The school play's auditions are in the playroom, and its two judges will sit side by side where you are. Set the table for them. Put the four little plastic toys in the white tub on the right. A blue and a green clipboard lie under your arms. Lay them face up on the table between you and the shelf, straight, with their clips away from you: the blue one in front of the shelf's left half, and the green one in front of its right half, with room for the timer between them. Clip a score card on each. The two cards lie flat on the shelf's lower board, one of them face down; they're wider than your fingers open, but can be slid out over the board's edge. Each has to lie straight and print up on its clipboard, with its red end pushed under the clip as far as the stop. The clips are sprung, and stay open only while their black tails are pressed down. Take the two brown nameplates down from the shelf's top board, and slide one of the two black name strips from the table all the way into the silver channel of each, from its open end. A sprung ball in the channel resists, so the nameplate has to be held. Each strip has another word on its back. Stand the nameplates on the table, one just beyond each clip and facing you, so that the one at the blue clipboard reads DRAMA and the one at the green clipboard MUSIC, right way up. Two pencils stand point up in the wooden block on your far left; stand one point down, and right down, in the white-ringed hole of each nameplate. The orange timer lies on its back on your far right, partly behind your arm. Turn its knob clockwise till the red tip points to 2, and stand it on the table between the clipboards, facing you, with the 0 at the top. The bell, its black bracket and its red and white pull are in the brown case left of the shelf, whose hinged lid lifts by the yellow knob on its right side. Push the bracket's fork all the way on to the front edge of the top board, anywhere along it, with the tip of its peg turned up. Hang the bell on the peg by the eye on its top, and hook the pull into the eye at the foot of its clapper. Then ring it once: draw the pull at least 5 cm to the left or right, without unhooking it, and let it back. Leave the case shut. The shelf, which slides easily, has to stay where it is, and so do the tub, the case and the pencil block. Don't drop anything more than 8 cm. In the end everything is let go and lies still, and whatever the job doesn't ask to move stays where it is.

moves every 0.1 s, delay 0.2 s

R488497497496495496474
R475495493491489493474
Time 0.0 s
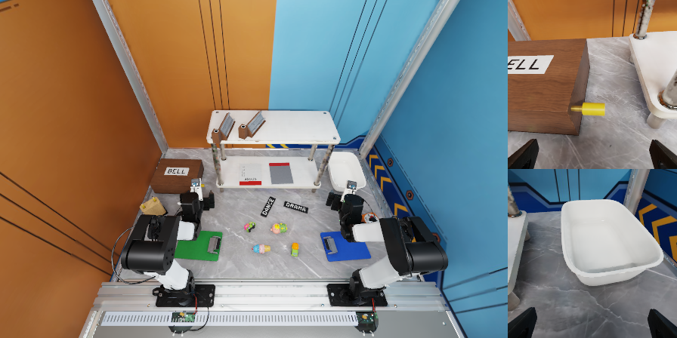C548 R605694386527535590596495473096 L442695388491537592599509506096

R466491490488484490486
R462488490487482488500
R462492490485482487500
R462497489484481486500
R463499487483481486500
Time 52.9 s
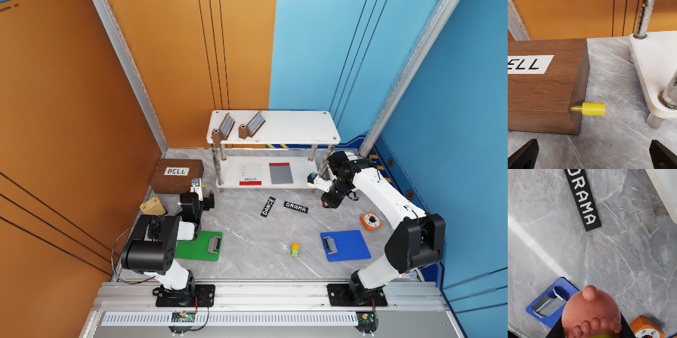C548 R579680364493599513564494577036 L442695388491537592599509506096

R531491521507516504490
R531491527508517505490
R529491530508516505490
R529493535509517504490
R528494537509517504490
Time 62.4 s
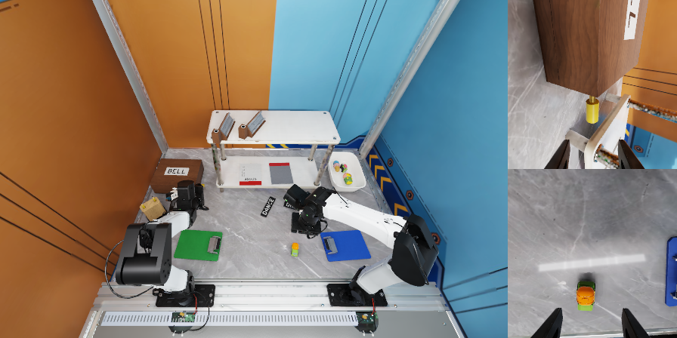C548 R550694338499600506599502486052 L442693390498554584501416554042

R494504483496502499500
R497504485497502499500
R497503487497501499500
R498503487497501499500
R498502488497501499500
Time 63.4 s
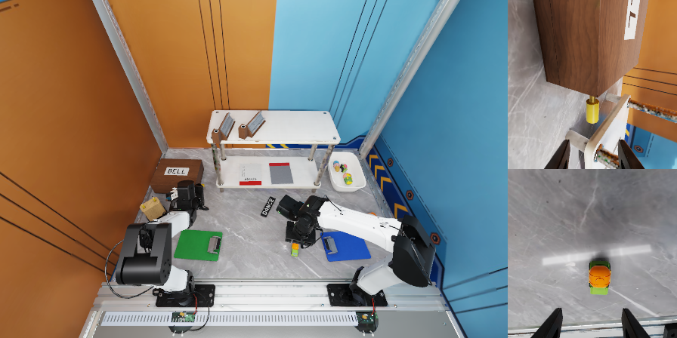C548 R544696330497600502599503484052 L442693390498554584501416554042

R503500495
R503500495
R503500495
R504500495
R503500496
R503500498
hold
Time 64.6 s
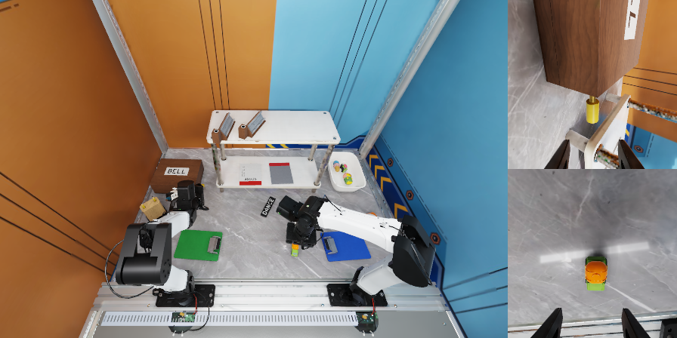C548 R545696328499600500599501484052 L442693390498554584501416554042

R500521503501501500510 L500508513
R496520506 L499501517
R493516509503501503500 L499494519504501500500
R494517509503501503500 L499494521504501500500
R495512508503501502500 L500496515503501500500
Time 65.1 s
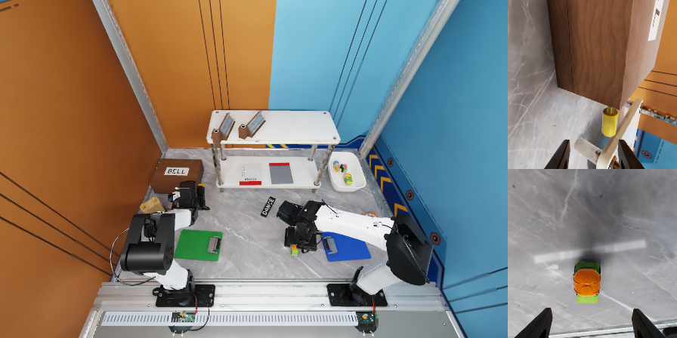C548 R546704327501600498599499484069 L442698393498556583501417556042

R494510507503501502500 L500497512
R494508507503501502500 L500496511
R496510506 L500496513
R497511506 L500497513
R497510506 L500497513
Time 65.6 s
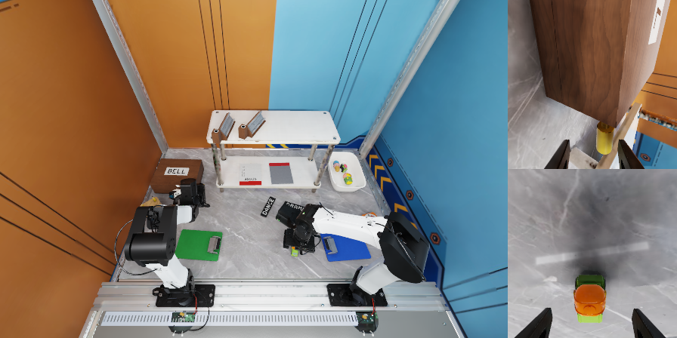C548 R546708328500600499599499484069 L441700396499556583501417556042

R496510507 L500498512
R496506507 L500496510
R496504506 L500494507
R497501506 L500493506
R498501506 L500493505
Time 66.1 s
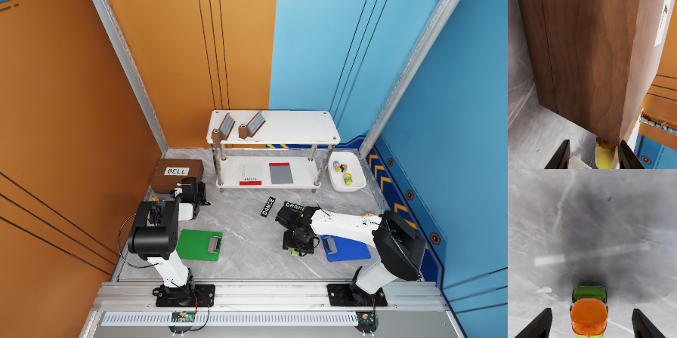C548 R546711328500600499599499483069 L441702399499556583501417556042

R498501505 L500493505
R498501505 L500493505
R499501504 L500494505
R500501503 L501497503
R500501502
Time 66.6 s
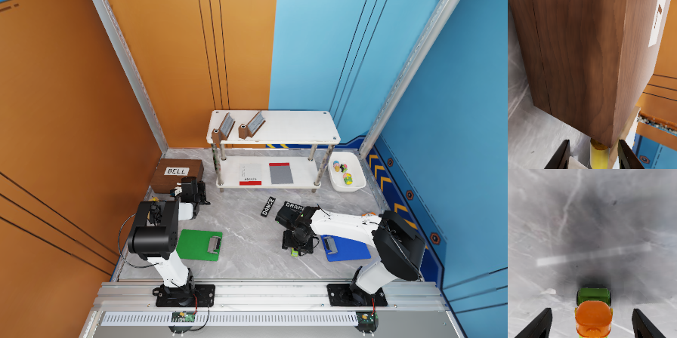C548 R545711328499600500599501483069 L441700400499555584501416555042

hold
hold
hold
hold
hold
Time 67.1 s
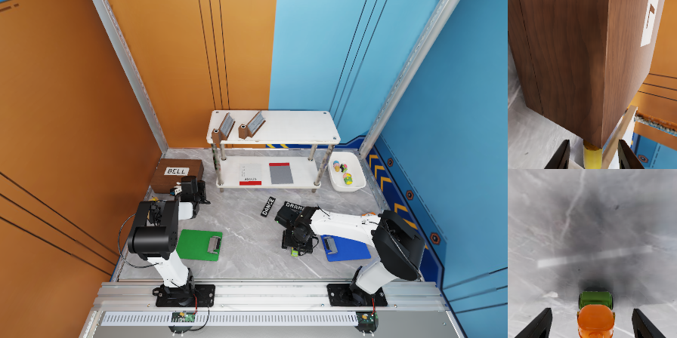C548 R545711329499600501599501483069 L441700400499554584501416554042

R500500500500500500460 L500501500500500500468
R500500500500500500460 L500501500500500500468
R500500500499500500460 L500500499500500500483
R500500500499500500469 L500500499500500500495
R500500500500499500473 L500500499500500500495
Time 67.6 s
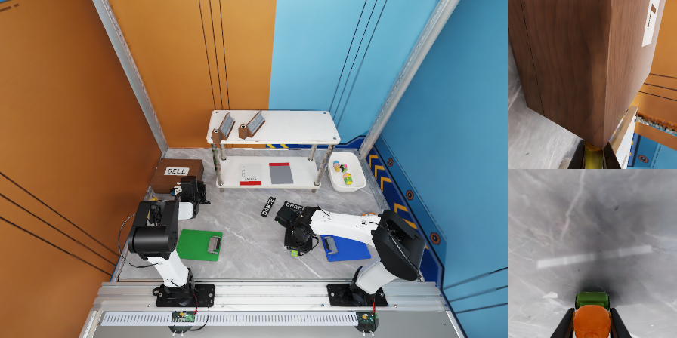C548 R545711329499600501599501483029 L441700400499554584501416554015

R500499500500499500473 L500500499500500500495
R500499500500499500473 L500500499500500500505
R500481500 L500488503
R501462500 L501476507
R506452507 L501465511
R511447515 L500455516
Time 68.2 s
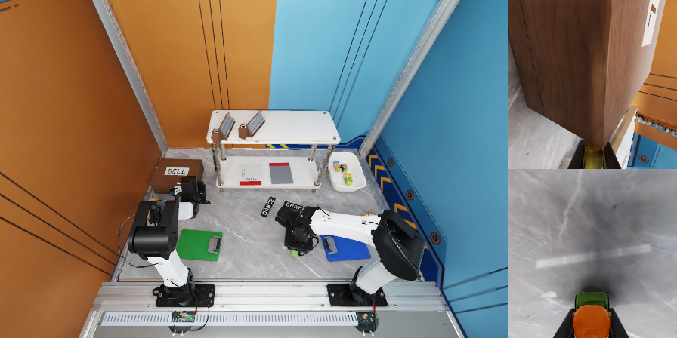C548 R546709329501600499599499483027 L441700400499556583501417556015

R523456519502499501490 L500449519505500500500
R530464520 L500447521507500500500
R532468521502496499490 L500451520507500500500
R522473516503495499490 L500460515506500500500
R521472518504495500490 L500463516506500500500
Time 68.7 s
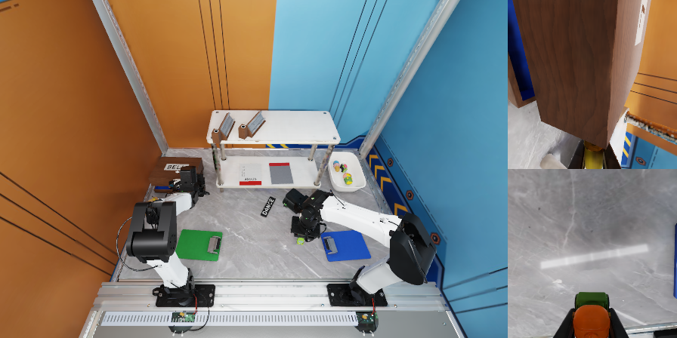C548 R551696336500600501598500480027 L441692405499559581501419559015

R523470519505495500490 L501464516505500500500
R527467524506495501490 L501462520505500500500
R522471519506496501490 L501468516505499500500
R522472518506494501490 L501473516504499500500
R524472519506494500490 L501475517
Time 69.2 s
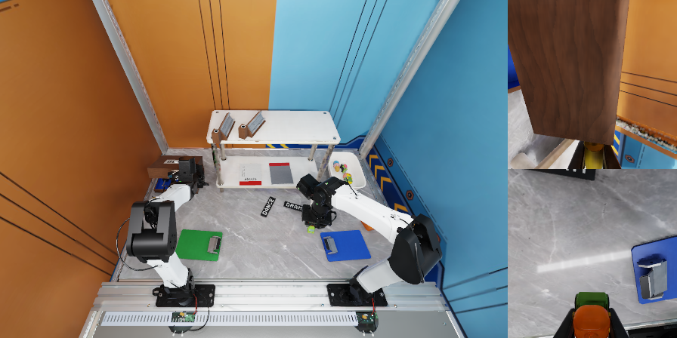C548 R561689345501600503598499480027 L441683410500557582501418557015

R529470524508495500490 L502471522503499500500
R523474520507495500490 L502475519504499500500
R523477520507494500490 L502479518
R524478523508494500490 L502480518
R528477529509494500490 L502478523
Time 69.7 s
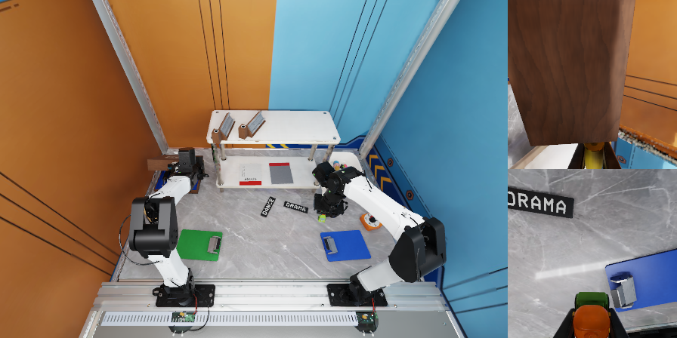C548 R572683353502600507598499482027 L441678416500556583501417556015

R522481524508495500490 L502482518
R520486527508494500490 L502484518
R521490530507494499490 L502485519
R525491537508495500490 L502484524
R519490533509496500490 L502487518
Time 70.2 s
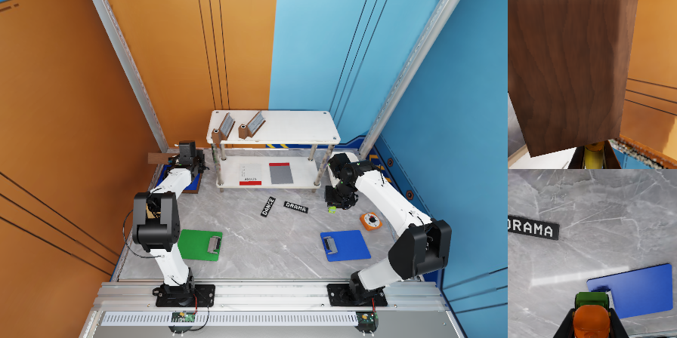C548 R583678361503599512599499485027 L441673424500555584501416555015

R517491535510495500490 L502489518
R517493538510494500490 L502490519
R521494546511494500490 L502490524
R517494538510496501490 L502492518
R514495539510495501490 L502494517
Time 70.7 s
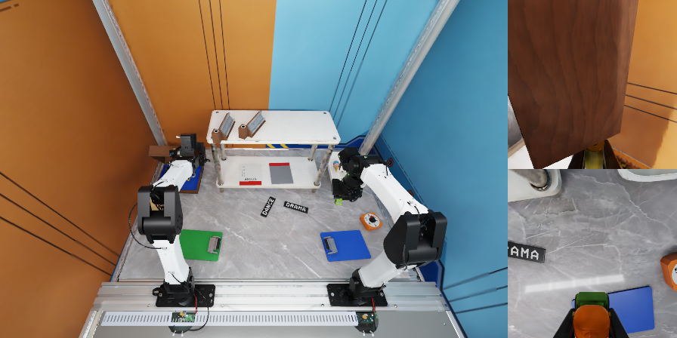C548 R592679371504599517599498486027 L441670431500554584501416554015

R513495541511495501490 L502495519
R517497549511495501490 L502495524
R514496540510496501490 L502496518
R513496541510496501490 L502498517
R512496543511496501490 L502500518
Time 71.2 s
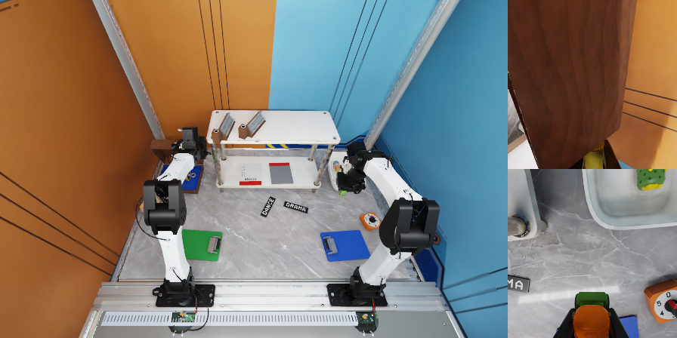C548 R600682383505598521599498488027 L442669439500554584501416554015

R515498550512496502490 L502501523
R513497541510497502490 L502501517
R512498541510496501490 L502502516
R511498543510496501490 L502504517
R514500550511496501490 L503506522
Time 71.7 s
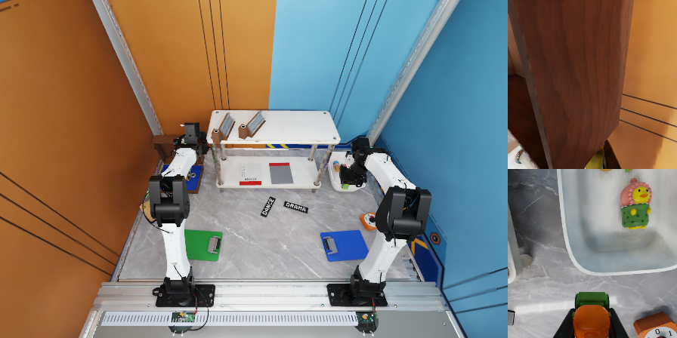C548 R608687396505597526599498489027 L442669447500553585501415553015

R511499540510497501490 L503505516
R509505537509497501490 L503507517
R507509537509496501490 L503509520
R507508538510496501490 L503510521
R506514533509497502490 L503508513
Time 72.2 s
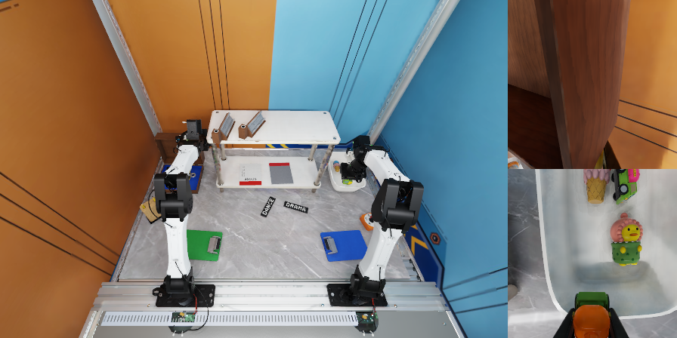C548 R612692407505595530600498491027 L442671455500553585501415553015

R503513527508498502490 L502504503
R500511525508498502490 L502502499
R498507521507498501490 L502502499
R498507517507498501490 L502502499
R497506515506498501490 L502502499
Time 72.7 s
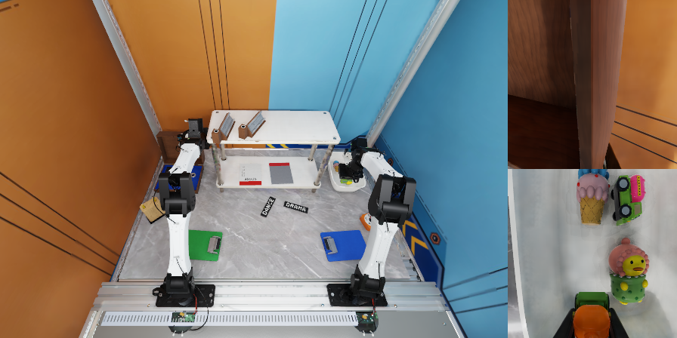C548 R615700414505595532600498492027 L442673459500553585501415553015

R497508513505498502490 L502502499
R497508513504498502490 L502502499
R496509512504498502490 L502502499
R496508510504498502490 L502502500
R496508510504498502490 L502502500
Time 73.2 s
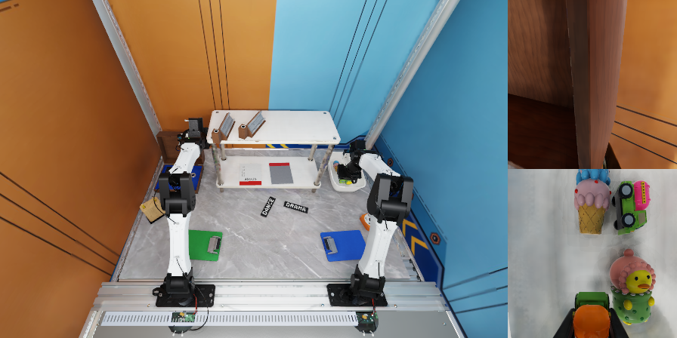C548 R615703416505594534600498492027 L442673459499553585501415553015

R496507510504498502490 L502502500
R496504510504498502490 L502502500
R496502509504498502490 L502502500
R496500508504498502490 L502502500
R496499508504498502490 L502502500
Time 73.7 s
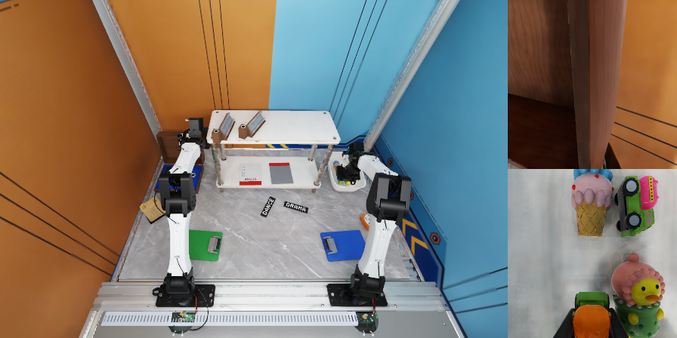C548 R615706416505594534600498492027 L442673459498554584501416554015

R496499507503498502490 L501502500
R496499508503498502490 L501502500
R496499507503498501490 L502502500
R497499505 L501502500
R498498504 L501502500
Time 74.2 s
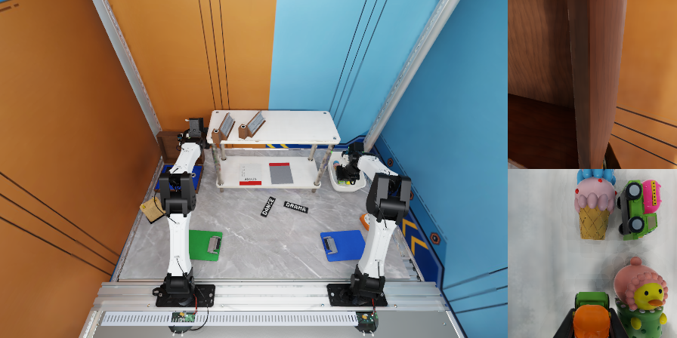C548 R614707417504593535600499492027 L442673459498554584501416554015

L501502500
L501502500
hold
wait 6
R501500499500500500518 L500501499499501500540
R501500499500500500518 L500501499499501500540
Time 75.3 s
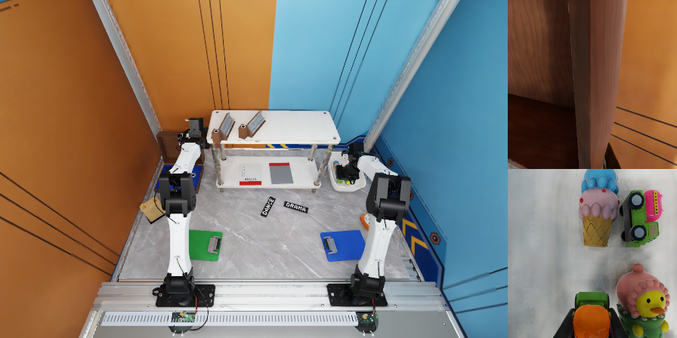C548 R614706418503593537600500493027 L442673459498554584501416554015

R500500499500500500516 L499500499499500500533
L494497499500499500510
R500493497 L491494500501499501505
R500485495 L491493501
R500471491 L493489495
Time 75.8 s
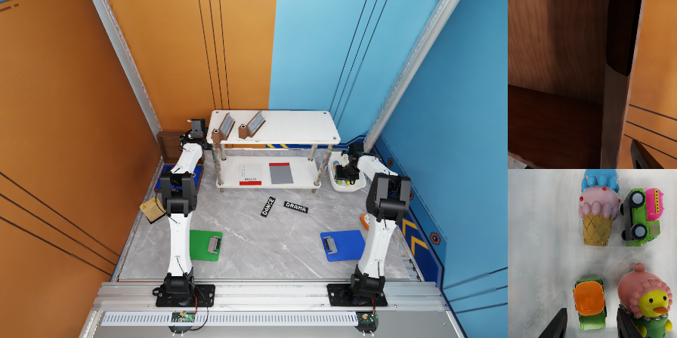C548 R614707418503593537600500493043 L444675458500555583502417555064

R499457486 L493486489
R499455489 L494486488
R498447483503496499500 L495472476
R497447476503493499500 L495452465505499501500
R494452465501488499500 L495448456504500501500
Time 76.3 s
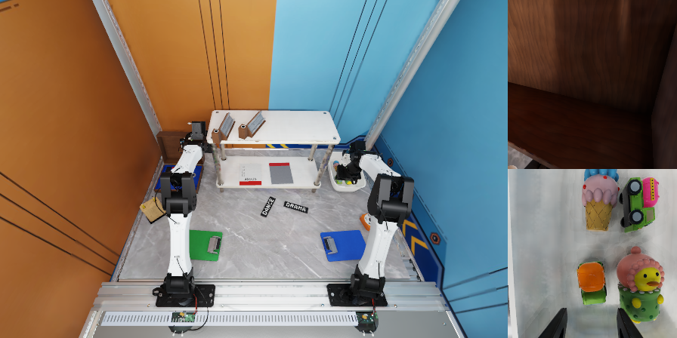C548 R614702414502594534600500494043 L444679457500558582501418558064

R492460456500484499500 L495449457505500501500
R491471456499483499500 L496455464505501502500
R490477456498481499500 L496469467505506505500
R488478457499480499500 L496478469506511507500
R489480462499482499500 L496482472506513508500
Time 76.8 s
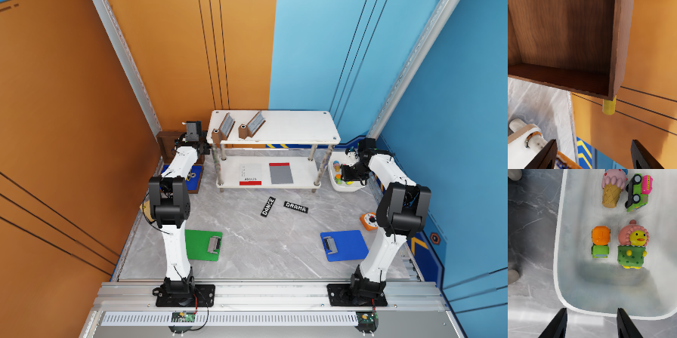C548 R611689402499594535600498509043 L444668442500557582502418557064

R488479460500480499500 L497480475508516510500
R487479459500478499500 L500477476510519511500
R489484464499482499500 L502476480510517510500
R488484462499480499500 L502477479511519511500
R486486460499478499500 L502478477511521513500
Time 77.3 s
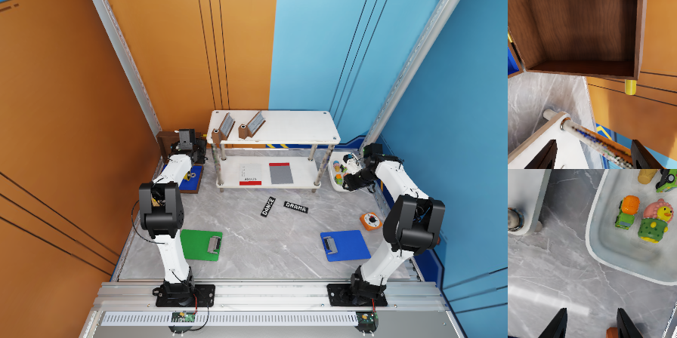C548 R607683386492594532594496534043 L443671430510559580519420557064

R488490466498482500500 L502480480510517511500
R487489465498481500500 L502480478510519511500
R486491463499479500500 L504481476511521512500
R483495456497475500500 L504485470510524514500
R481495454498473499500 L504486468511526515500
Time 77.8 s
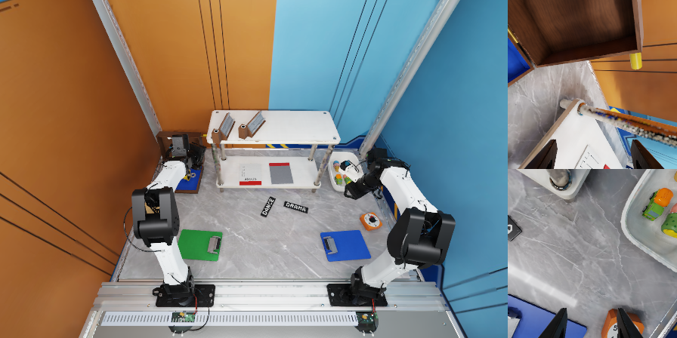C548 R604681375488595528583495555043 L444672423522558579538421548064

R480497457498472499500 L505486468511527515500
R479501457497471499500 L507490466510528515500
R479503459497471500500 L508493464509528515500
R477505460497471500500 L508495463508528515500
R476508460497471500500 L509497462508528515500
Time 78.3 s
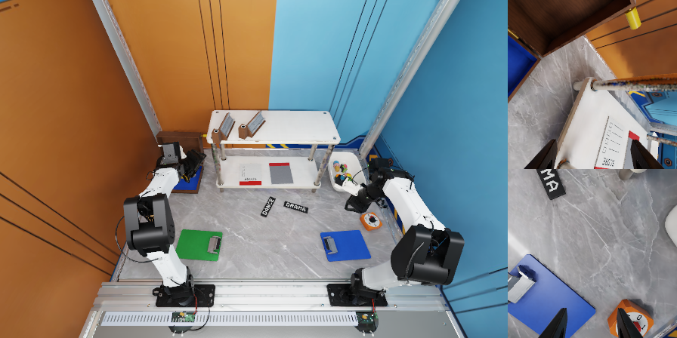C548 R599682362484596522564494576043 L444673413534557574558425531064

R476510460497471500500 L509497461508529515500
R476512461497471500500 L509499460507529515500
R476513462497472500500 L509500459507529515500
R476515463497472500500 L510501459507528514500
R477517463497473499500 L511502458507528514500
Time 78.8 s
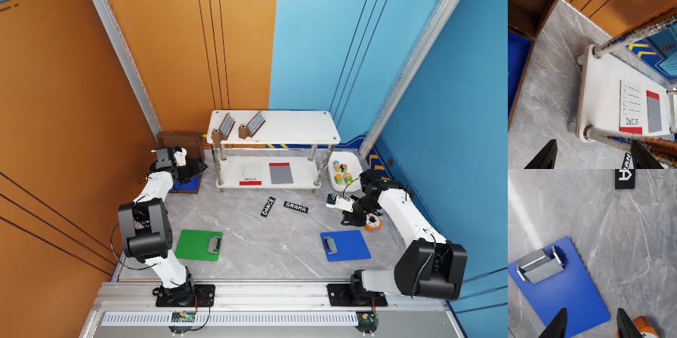C548 R591688347480597511530496595043 L446676401547562563577437504064

R477519463497473499500 L511502458507528514500
R478520464498474499500 L510502458506528513500
R486513476499482499500 L508499467505521509500
R494505487500490499500 L508499467505521509500
R499498496501496500500 L509499465506522510500
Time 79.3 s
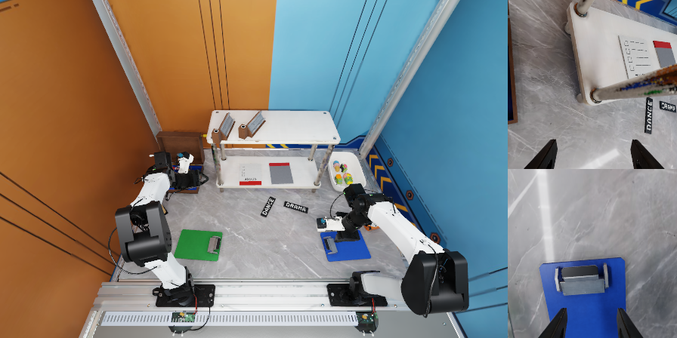C548 R582696335479598500499500600043 L448680390554567551583449480064

R500497496 L509500461506525511500
R500497495 L509502458506526512500
R500497494 L509504458505527513500
R500498494 L509506457505527513500
R500499494 L509507457504527514500
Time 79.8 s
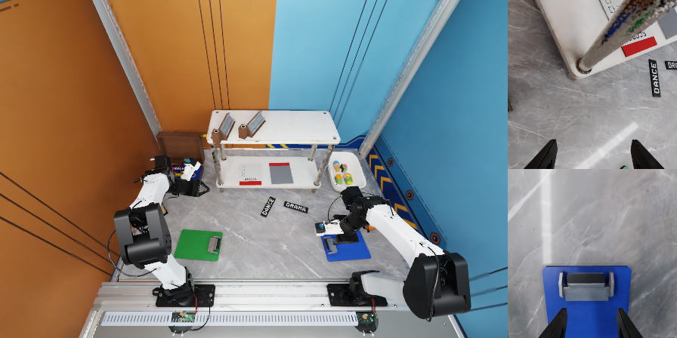C548 R581697334479598501493498600043 L450682380557573539580460456064

R500500495 L509507456504527514500
R500500496 L510507456504527515500
R500500498 L510507456504527515500
L510508456504527514500
L509509457503527514500
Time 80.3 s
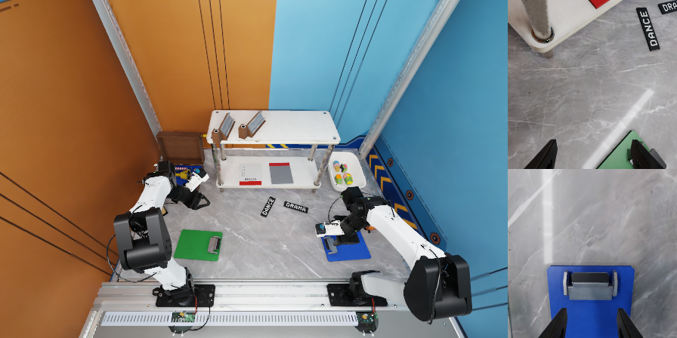C548 R581697333479598499493499600043 L453687367554581524566477429064

L508509457503526514500
L508509457503526514500
L508509457503526514500
L508509457503526515500
L507509458502525515500
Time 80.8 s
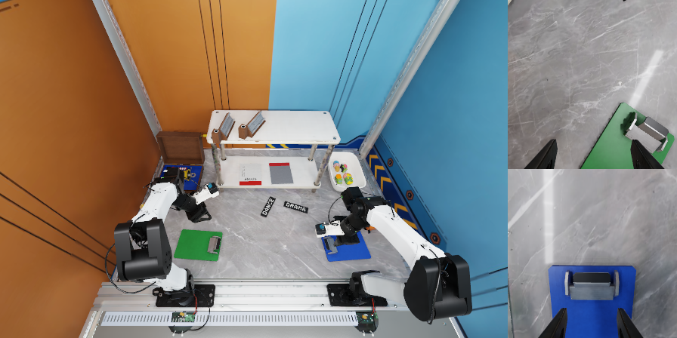C548 R581697333479598499493499600043 L457691355545588512544489411064

L506510458502525515500
L505509461501523514500
L503509464501520512500
L502507469501517510500
L499504476500511507500
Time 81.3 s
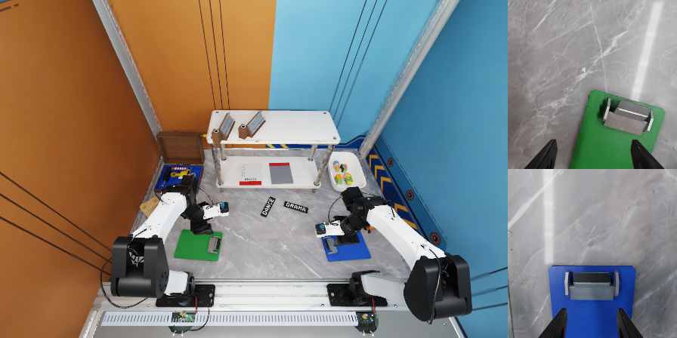C548 R581697333479598499493499600043 L461694344534594504518498402064

L499503479500509506500
L499503480499508506500
L500504478499508506500
L499503479499508505500
L499503479499507505500
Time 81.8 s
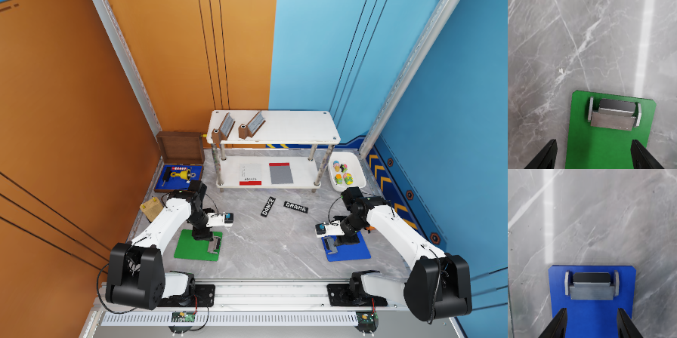C548 R581697333479598499493499600043 L463696339526597502503501400064

L499503480499507505500
L499503480499507504500
L497502483499505503500
L496501486499503502500
L496500488498502502500
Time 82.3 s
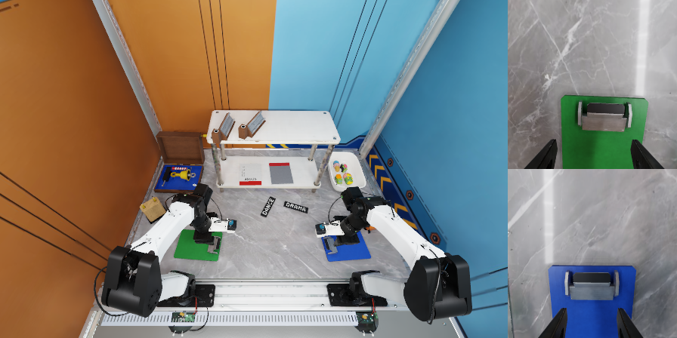C548 R581697333479598499493499600043 L464697335522598501496502400064

L497500488498502502500
L497500487498502501500
L497500488
L497500489
L498500492
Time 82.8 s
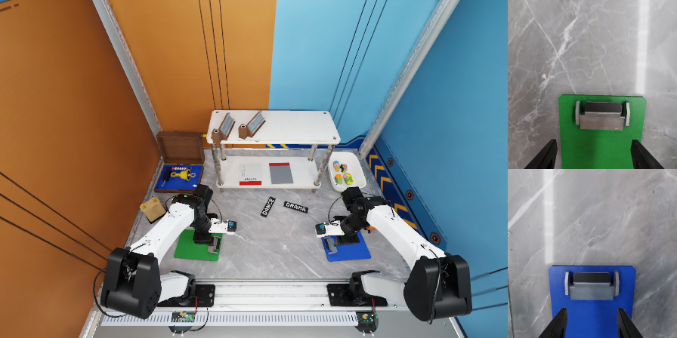C548 R581697333479598499493499600044 L464697335521598501494502400064

L499501496
L499501498
hold
hold
hold
